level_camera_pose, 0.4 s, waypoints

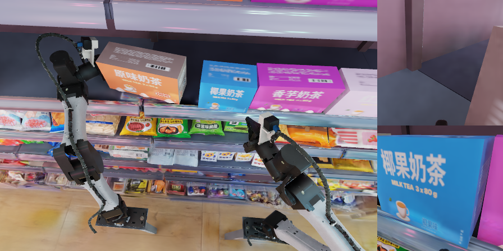R 196 570 342, -36 3 93, 93 -1 36, 0. L -266 564 613, 79 0 61, 60 -11 -79, 0. Camera 894, 1 87 49, 100 -1 0
R549642336464503593593499536000 L433641403579500561560489421000

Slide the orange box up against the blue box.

R549643336 L443643396584501554554486417000
